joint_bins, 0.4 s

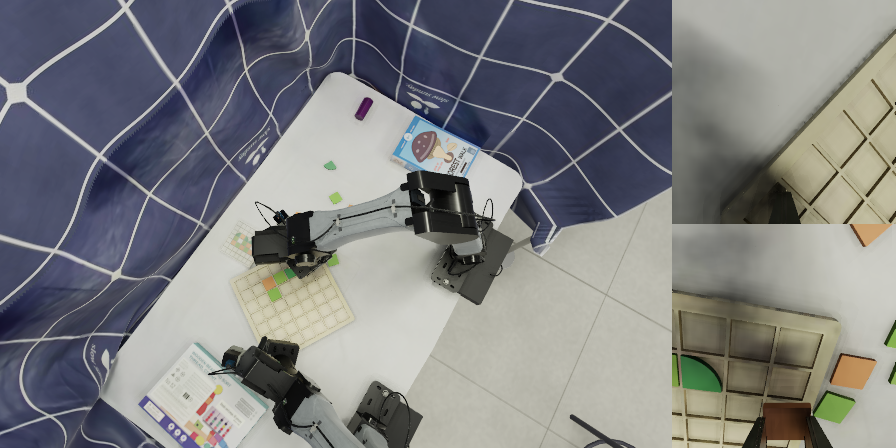R joints 37 113 79 -57 2 55, 291 -21 47, 1 -3 -100, -32 -95 3, 23. L joints -3 74 23 -12 5 -25, 259 200 20, 45 -12 -89, 28 -92 26, 0. Camera 158 94 974, 14 -22 -97, -85 -53 0

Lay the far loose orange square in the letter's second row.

138 147 150 122 125 153 50 127 128 128 128 127 126 0
